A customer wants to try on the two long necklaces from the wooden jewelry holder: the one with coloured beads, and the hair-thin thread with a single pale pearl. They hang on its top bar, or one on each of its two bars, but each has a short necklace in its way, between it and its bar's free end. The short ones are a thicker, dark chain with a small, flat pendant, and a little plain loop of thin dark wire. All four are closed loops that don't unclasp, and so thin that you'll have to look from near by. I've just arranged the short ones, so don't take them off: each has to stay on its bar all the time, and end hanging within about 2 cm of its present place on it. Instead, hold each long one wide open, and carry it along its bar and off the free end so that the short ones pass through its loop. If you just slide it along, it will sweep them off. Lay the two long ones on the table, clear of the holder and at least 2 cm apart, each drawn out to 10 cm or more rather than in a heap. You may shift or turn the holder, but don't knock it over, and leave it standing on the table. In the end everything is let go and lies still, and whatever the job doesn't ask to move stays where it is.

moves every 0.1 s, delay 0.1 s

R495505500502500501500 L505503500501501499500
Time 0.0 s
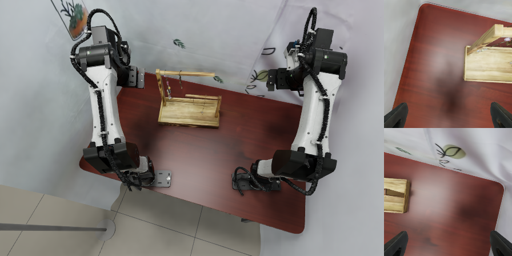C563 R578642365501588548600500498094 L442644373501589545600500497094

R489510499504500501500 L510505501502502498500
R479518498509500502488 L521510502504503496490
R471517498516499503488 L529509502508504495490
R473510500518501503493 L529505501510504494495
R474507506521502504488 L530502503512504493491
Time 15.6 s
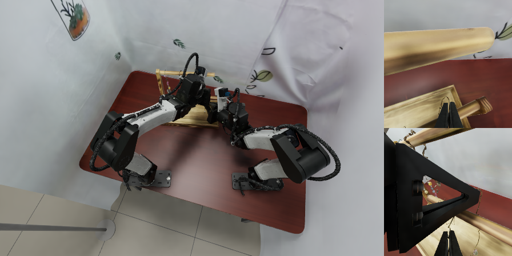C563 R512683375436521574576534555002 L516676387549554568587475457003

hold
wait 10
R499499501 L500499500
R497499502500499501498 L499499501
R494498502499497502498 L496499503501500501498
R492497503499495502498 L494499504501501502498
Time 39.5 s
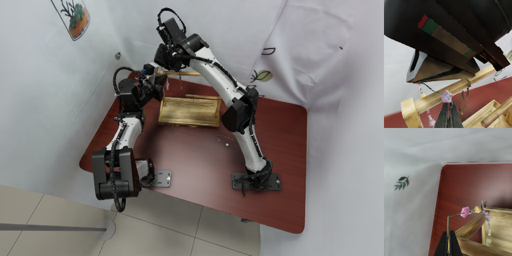C563 R467652403451573548580559492003 L473654390559508580580500441003

R508503499498497498498 L501501503
R508502499498498498498 L501502503
R507503499498498499498 L501502503
R504501497 L501502503
R501501497 L500501502
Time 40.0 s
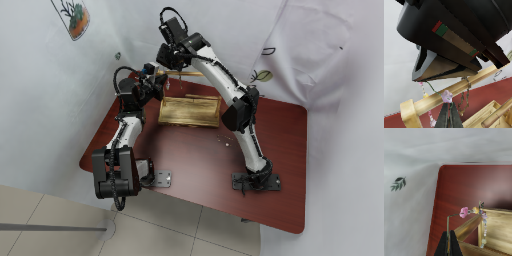C563 R469652404452574547581558492003 L473655390559508580580499440003

R500501496
R500500496
R500499497
R500500498
R500499498
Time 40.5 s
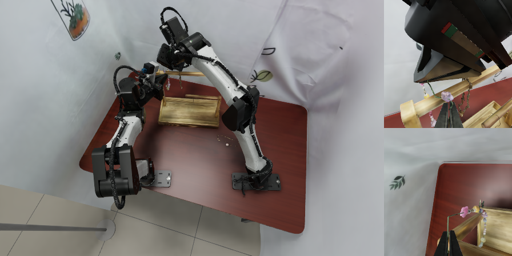C563 R470653404451574546581558493003 L473655391559508580580499440003

R500499498
R500498498
R500497499
R500495499
R500493499
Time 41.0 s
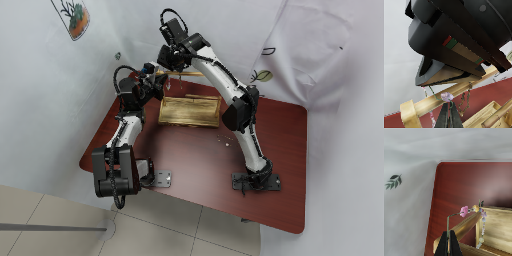C563 R470654403452575545582557492003 L473655391559508580580499440003

R500494499
R500494500
R500494500
R500494500
R500493500
R500494500
R500494500
R501494500 L501502500
R502495500 L502503499
R504497500 L504505499
R506501499 L506507499
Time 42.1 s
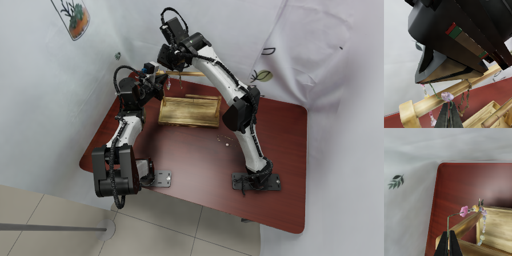C563 R470653403451575546581558492003 L474655390560508580580499440003

R509504501 L510511499
R510504503 L510515499
R514503506 L512517499498497499498
R517503507 L512520499497496499498
R519501508 L514520500497496500498
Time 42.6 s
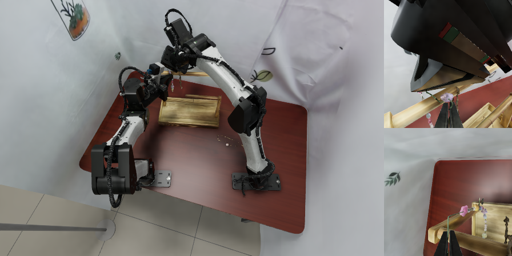C563 R474653400452576544582557491003 L480655390563506577577500436003

R519500508 L514518500497495500498
R520500507503499501498 L514516500497495500498
R520501507 L514515500497494500498
R520500507 L514514501497494500498
R520500507 L514513501497494500498
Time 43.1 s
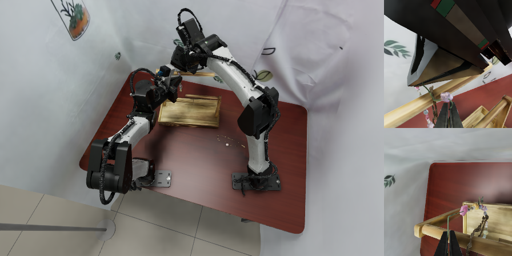C563 R484653400453576545582557490003 L489657389565507576576500435003

R520498506503499501498 L512508501497493500498
R520496506503500500498 L512501502498493500498
R519492505504500500498 L512493502498493500498
R519489505505501500498 L512486503499494500498
R523489503506501500498 L514482502498495498498
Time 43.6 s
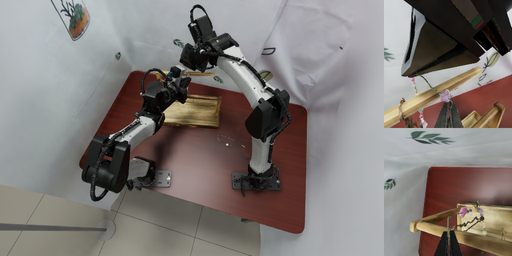C563 R492650400452574547581558491003 L498656388565507576576499435003

R526489502506502499498 L516482500497495497498
R530489502507503499498 L520484498496496496498
R532488502507504499498 L524485497496497495498
R537492502507503499498 L528490497496497495498
R540494502507503499498 L532496498496496495498
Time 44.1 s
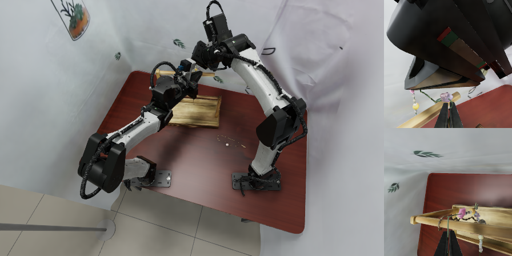C563 R502644398454572552581558491003 L508646386567502574574496433003

R543499503506502499498 L534503498495496496514
R542500502506501499498 L533503499497495495500
R526502505504499499498 L518498502499494495500
R522503505503498499498 L514494503501493495493
R522505505503497500498 L515492502502493495493
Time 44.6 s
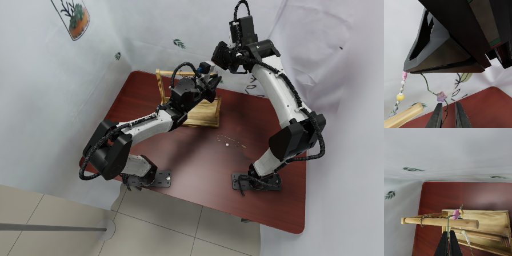C563 R520641395458568560581558490003 L525647382570504572572490431013

R527508503 L516491497502494496500
R529506501 L513494493502495497505
R522505499502497499498 L499494492502494498511
R518508498501496498498 L492494490501494498508
R516515494498495495498 L483496487501495498506
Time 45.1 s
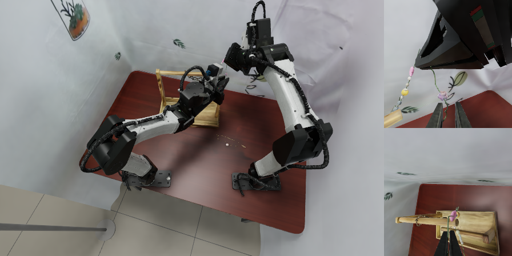C563 R531641394458567561581559491003 L532646379569502572572489432016

R517521491497494492498 L475497482501495498500
R518528485494493488498 L468501480500495499500
R520534480492493486498 L466504480499496500500
R521538477490492483498 L466509482498496502500
R523543475489492480498 L465515485497497503500
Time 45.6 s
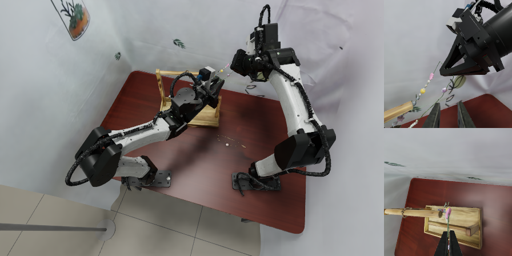C563 R537645389461572558586551496003 L525641372568495573573488432020

R523548476489492479498 L464519489496497504500
R524552477490493478498 L462522492495497505500
R526554480491494480498 L462523492495498505500
R527553483492495482498 L463524492494499505500
R522538490494497486498 L475525494494500505500
